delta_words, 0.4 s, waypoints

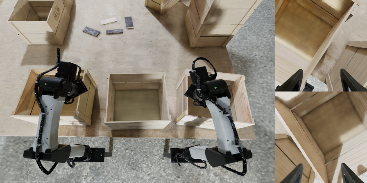R 307 670 273, 26 93 27, 78 -4 -62, 66. L -312 655 296, -18 93 33, 84 -3 54, 65. Camera 952, 0 91 41, 100 0 0

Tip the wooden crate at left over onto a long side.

R left 120 down 11 away 59 tipnear 5 ccw 33 tipleft 7 open 1 L right 119 down 21 away 30 tipnear 6 cw 26 tipright 3 open 1
